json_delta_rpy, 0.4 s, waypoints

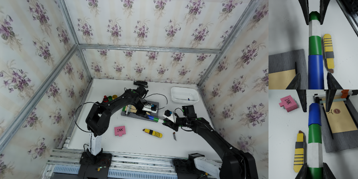R 237 -139 133, 24 73 -65, 95 -31 1, 24. L 275 -24 147, -20 -63 -75, -95 31 -1, 44. Camera -127 58 889, 65 4 -76, 7 -100 1

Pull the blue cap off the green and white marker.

{"right": {"position": {"x": 0.1, "y": 0.1, "z": 0.2}, "grip": 0.14}, "left": {"position": {"x": -1.5, "y": -2.6, "z": -10.3}, "rotation": {"roll": 1.2, "pitch": -0.3, "yaw": 1.0}}}
